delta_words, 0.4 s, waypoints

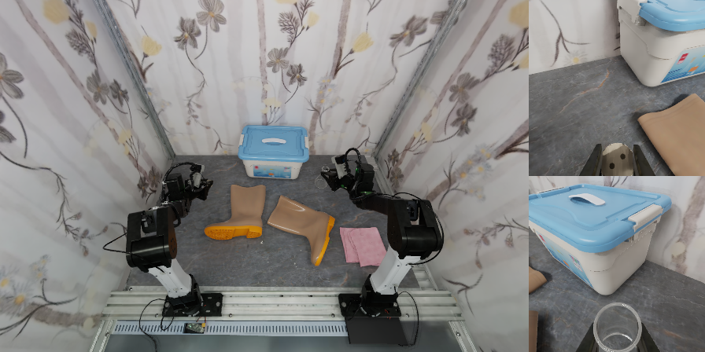R 268 724 623, -57 30 77, 81 4 59, 31. L -255 747 589, 42 40 82, 90 -6 -43, 25. Camera 882, -1 77 64, 100 1 0

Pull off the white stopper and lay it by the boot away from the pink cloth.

R right 8 down 64 away 6 tipaway 2 cw 5 tipright 1 close 11 L left 25 down 95 away 15 tipaway 3 ccw 11 tipleft 2 close 25
